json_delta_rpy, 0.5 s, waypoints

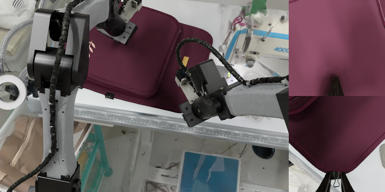R 317 -6 14, 38 30 -87, 63 -78 0, 19. L 511 212 75, 46 -18 -87, -41 -91 -3, 0. Camera -211 28 821, 57 10 -82, 17 -99 0

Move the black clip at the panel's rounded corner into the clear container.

{"right": {"position": {"x": -35.4, "y": -37.0, "z": 16.3}, "rotation": {"roll": -0.9, "pitch": 1.1, "yaw": 0.5}, "grip": 0.14}, "left": {"position": {"x": -8.8, "y": -1.2, "z": -8.5}, "rotation": {"roll": -0.3, "pitch": 2.7, "yaw": -0.1}, "grip": 0.01}}
